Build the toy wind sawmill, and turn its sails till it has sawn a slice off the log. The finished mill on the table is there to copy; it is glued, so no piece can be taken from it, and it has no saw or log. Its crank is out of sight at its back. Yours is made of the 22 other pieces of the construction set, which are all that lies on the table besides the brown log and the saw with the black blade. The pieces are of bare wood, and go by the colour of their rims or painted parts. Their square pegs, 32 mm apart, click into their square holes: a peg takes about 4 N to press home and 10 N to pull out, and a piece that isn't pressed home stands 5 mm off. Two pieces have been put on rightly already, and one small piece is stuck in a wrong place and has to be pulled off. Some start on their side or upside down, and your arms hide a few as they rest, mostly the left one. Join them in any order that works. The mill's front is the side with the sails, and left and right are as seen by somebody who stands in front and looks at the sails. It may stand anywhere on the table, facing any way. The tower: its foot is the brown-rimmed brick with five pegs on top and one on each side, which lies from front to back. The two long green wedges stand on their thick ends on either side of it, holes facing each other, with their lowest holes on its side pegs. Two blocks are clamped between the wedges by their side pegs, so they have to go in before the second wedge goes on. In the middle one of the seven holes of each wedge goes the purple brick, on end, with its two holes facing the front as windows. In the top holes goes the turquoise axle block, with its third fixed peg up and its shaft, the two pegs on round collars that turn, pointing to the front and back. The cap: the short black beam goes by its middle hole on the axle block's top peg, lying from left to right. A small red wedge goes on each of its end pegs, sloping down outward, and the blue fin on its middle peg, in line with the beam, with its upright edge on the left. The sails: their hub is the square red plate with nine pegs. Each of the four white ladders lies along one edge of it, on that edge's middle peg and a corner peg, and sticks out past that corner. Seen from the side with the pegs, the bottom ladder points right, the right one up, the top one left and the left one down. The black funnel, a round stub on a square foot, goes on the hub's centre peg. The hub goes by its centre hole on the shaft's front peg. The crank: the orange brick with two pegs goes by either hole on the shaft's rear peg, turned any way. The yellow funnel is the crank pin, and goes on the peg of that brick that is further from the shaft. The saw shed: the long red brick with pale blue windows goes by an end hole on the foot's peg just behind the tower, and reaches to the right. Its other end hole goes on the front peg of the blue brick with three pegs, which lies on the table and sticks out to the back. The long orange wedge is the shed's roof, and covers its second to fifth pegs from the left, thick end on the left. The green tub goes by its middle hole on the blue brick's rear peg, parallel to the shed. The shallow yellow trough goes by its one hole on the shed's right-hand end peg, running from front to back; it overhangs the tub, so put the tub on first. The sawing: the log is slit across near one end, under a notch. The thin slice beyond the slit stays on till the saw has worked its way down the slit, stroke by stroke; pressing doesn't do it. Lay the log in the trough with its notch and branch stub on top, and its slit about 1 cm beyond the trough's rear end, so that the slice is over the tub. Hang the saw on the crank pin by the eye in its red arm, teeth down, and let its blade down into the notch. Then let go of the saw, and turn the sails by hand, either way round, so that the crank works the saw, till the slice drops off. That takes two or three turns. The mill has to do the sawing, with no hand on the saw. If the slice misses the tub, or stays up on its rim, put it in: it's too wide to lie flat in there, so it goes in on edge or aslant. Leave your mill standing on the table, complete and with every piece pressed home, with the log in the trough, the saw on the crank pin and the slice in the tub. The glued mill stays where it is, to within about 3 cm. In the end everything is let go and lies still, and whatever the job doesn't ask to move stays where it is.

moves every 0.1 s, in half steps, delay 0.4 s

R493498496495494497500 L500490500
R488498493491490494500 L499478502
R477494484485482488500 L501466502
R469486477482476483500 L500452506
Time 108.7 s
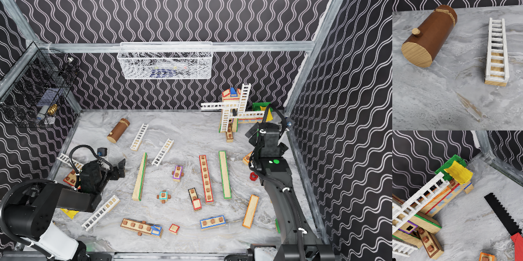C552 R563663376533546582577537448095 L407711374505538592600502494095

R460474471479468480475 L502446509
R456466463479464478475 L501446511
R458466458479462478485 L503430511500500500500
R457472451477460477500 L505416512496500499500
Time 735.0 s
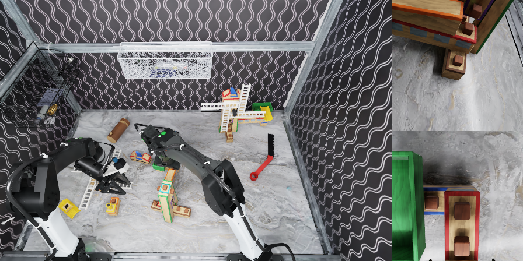C552 R471703366505596526598500481044 L430700336577557472490467406045

R502508501
R502508501
R502506501
R502506501
R502506501
R499502489494500500500
R496496478487500501500
R491496458476498504500
R485496440465498507500
R482502429459498508500
R485510426457500505500
R488514430460500504500
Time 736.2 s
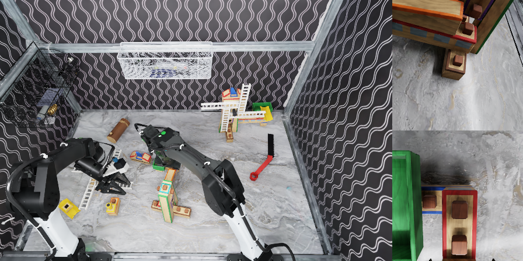C552 R471702365505597526598500481044 L430700336577557472490467406045

R490514437462502502500
R492510446468502502500
R492508454472504503500
R493508457475504502500
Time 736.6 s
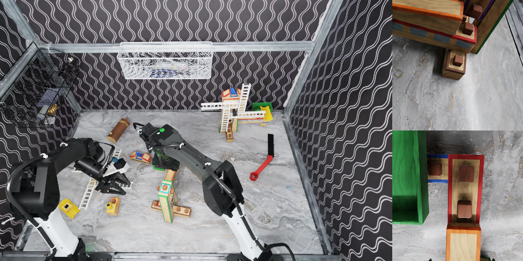C552 R469700360501599515598502482044 L430700336577557472490467406045

R493508465479504503500
R492512469481504501500
R492518469481504501500
R494520469482504499500
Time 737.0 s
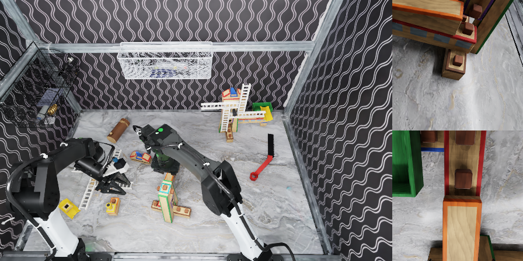C552 R469700353500600503599501483044 L430700336577557472490467406045

R495520474484502500500
R498520477484502498500
R499520479485502496500
R501520480486502496500
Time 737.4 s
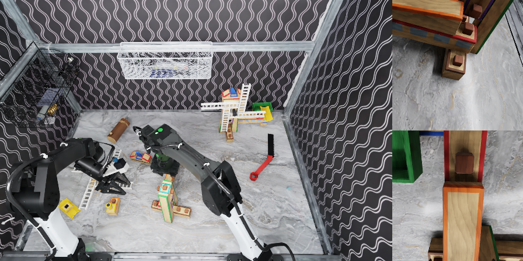C552 R468700351498600498598501482044 L430700336577557472490467406045

R501518482486502496500
R498516483488502497500
R500514484490502497500
R499510489492502498500
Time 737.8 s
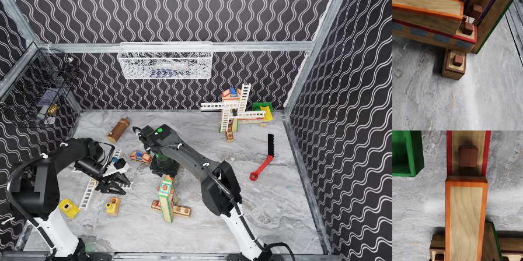C552 R467700350497600496598502482044 L430700336577557472490467406045

R500502494
hold
hold
hold
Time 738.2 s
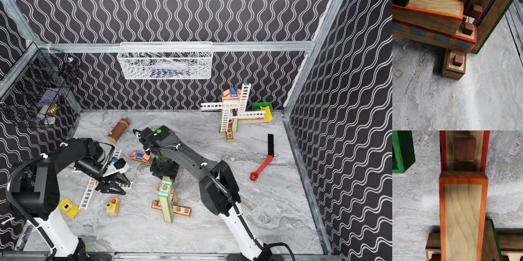C552 R467702348499600492598500482044 L430700336577557472490467406045

hold
R499498504
hold
hold
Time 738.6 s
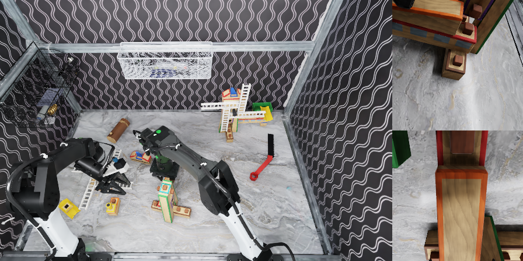C552 R467703347499599490598499481044 L430700336577557472490467406045

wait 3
R499504502
R499510502
R499514502
R498518501
R498524499
R500530500
R501532498
R498530499
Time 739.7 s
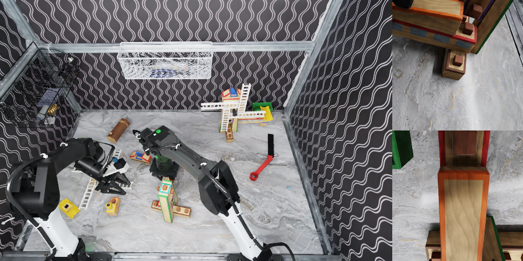C552 R467703347499600490598500481044 L430700336577557472490467406045

R496526499
R496522501
R496520501
R496518499
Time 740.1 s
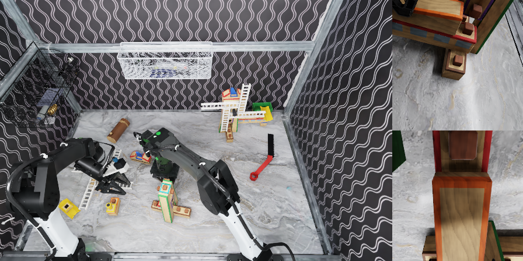C552 R467705347499599489598499481044 L430700336577557472490467406045

R497518497
R497518497
R496512499
R496506499
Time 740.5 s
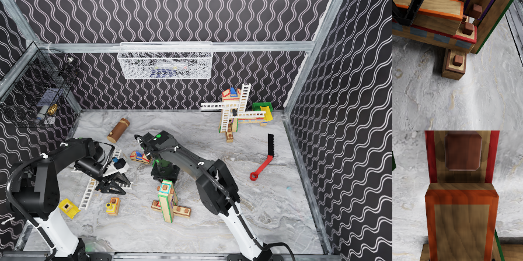C552 R468709347500599489598498481044 L430700336577557472490467406045

R496502501
hold
hold
R499496498
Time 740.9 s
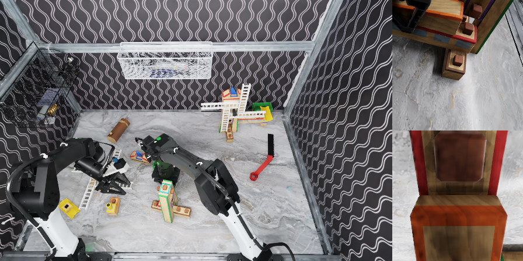C552 R468713346500599489598497481044 L430700336577557472490467406045

R499496498
R499492498
R496486501
R497484503
